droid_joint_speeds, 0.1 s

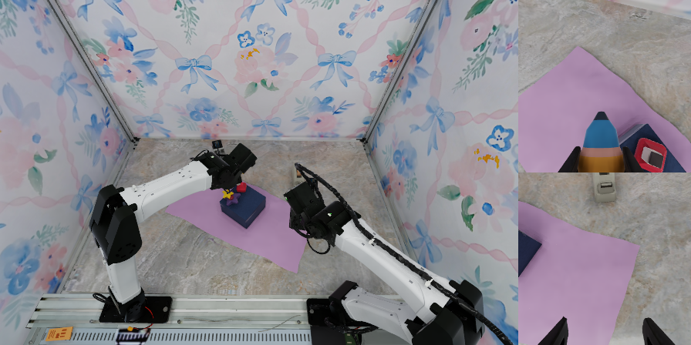R joints 38 62 51 -52 23 37, 240 -202 166, 56 -6 -82, -9 -100 1, 58. L joints -44 110 95 -53 -38 -54, 388 72 178, 64 23 -73, 32 -95 -1, 33. Camera -115 -58 822, 62 0 -78, 1 -100 1

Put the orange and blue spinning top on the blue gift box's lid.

[0.00, 0.00, 0.00, 0.00, 0.00, 0.00, 0.36, -0.28, 0.18, 0.20, -0.12, -0.04, -0.11, 0.70]
